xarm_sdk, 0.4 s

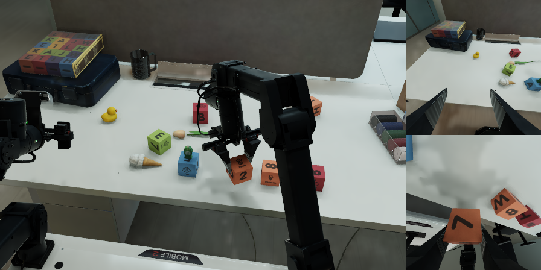R 289 -125 84, -24 -20 -95, 52 -85 4, 47. L 213 324 196, 89 9 -45, 10 -99 0, 75. Camera -461 -166 762, 78 14 -61, 17 -98 0
right.set_servo_cartesian([288.7, -125.1, 84.0, 177.3, 18.2, 30.6])
right.set_gripper_position(456)
left.set_servo_cartesian([213.0, 324.2, 196.3, 179.8, -63.1, 6.0])
left.set_gripper_position(723)

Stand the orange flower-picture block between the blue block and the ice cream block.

right.set_servo_cartesian([310.3, -111.7, 85.9, 164.1, -18.7, 28.9])
right.set_gripper_position(275)
left.set_servo_cartesian([213.1, 324.3, 196.1, 179.7, -63.1, 6.1])
left.set_gripper_position(727)
